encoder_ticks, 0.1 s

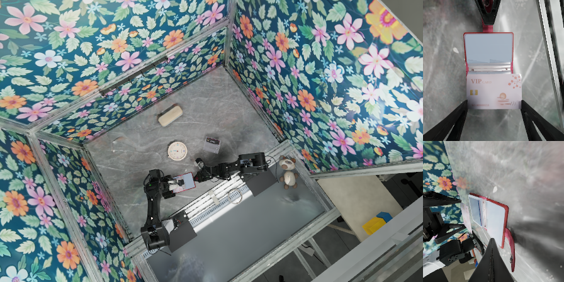R joints 63 94 27 31 -9 83, 150 46 38, 21 78 -59, -17 -57 -81, 0. L joints -18 83 47 -56 20 89, 186 182 59, -13 -31 -94, -95 32 2, 85. Camera 51 -19 1388, 18 -12 -98, -54 -84 0
2768,3114,2356,2399,1943,2996,0,1841,2988,2588,1414,2275,3064,85

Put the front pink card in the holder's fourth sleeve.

2766,3109,2362,2368,1948,2987,0,1795,2978,2583,1446,2199,3001,81
